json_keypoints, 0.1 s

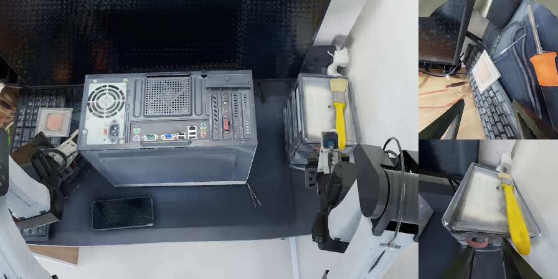R 338 -310 133, 87 -15 -47, -5 -97 22, 42. L 388 362 81, 79 24 -56, -40 -50 -77, 82. Camera 43 -28 952, 38 -1 -93, -2 -100 0
{"right": {"points": [233.5, -291.7, 190.0, 339.1, -279.8, 126.2, 336.0, -340.1, 139.8]}, "left": {"points": [293.2, 334.0, 148.0, 368.2, 337.0, 41.4, 408.7, 387.5, 120.1]}}

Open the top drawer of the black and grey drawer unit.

{"right": {"points": [233.3, -293.6, 188.8, 338.1, -282.5, 123.3, 334.3, -343.8, 137.2]}, "left": {"points": [302.0, 330.9, 146.5, 377.8, 337.1, 40.7, 415.7, 388.6, 119.7]}}
